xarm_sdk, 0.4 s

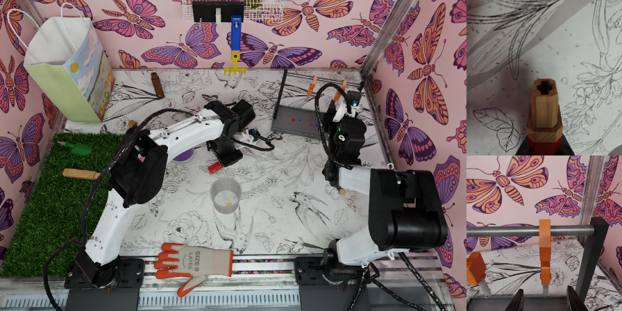R 432 -350 185, 97 -21 -10, -21 -98 -1, 36. L 327 -20 34, 2 -5 -100, -87 -49 1, 20. Camera -93 -21 849, 47 -2 -88, -2 -100 2
right.set_servo_cartesian([432.4, -349.9, 185.5, -175.7, -84.0, -16.7])
right.set_gripper_position(328)
left.set_servo_cartesian([327.5, -20.4, 34.1, 179.7, -2.9, -60.5])
left.set_gripper_position(182)

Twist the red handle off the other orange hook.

right.set_servo_cartesian([432.4, -350.0, 185.5, -175.7, -84.0, -16.7])
right.set_gripper_position(334)
left.set_servo_cartesian([323.1, -10.9, 17.9, 180.2, -0.3, -60.0])
left.set_gripper_position(73)
